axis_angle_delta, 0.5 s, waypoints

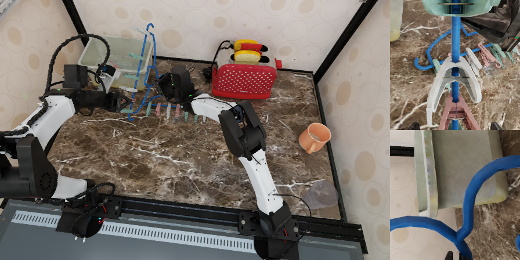R 481 169 129, 53 79 -32, -12 -31 -94, 6. L 350 253 165, 57 -51 -64, -42 -86 31, 55. Camera -148 -47 837, 51 3 -86, 11 -99 3

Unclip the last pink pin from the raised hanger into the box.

right position: 0.0 0.0 0.0; gripper: 0.0
left position: 0.1 -0.1 0.0; rotation: 0.05 -1.00 0.07 0.3; gripper: 0.0
